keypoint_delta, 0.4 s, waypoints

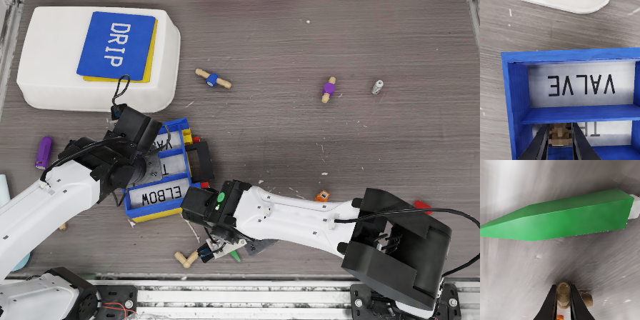R 28 835 153, 23 96 13, -49 -1 87, 14. L -210 784 261, -6 94 33, 98 -1 21, 26. Camera 851, -2 94 33, 100 2 0

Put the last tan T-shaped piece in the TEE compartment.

R495435516474501459509504440 L487444486468502496486501474
